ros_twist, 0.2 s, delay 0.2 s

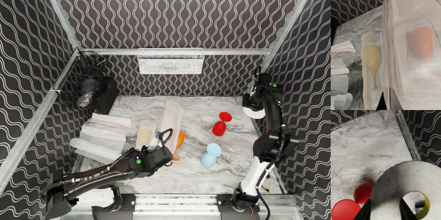R 448 -412 238, 39 -15 -91, -38 -92 -1, 42. L 210 116 197, 76 -3 -65, -26 -93 -26, 2. Camera -120 56 908, 63 0 -78, 0 -100 0

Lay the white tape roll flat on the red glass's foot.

right_twist: {linear: {x: 0.009, y: 0.120, z: 0.001}, angular: {x: -0.01, y: -0.01, z: 0.00}}
right_gripper: {position: 0.000}
left_twist: {linear: {x: 0.026, y: 0.075, z: 0.112}, angular: {x: 0.01, y: 0.01, z: 0.01}}
left_gripper: {position: 0.000}
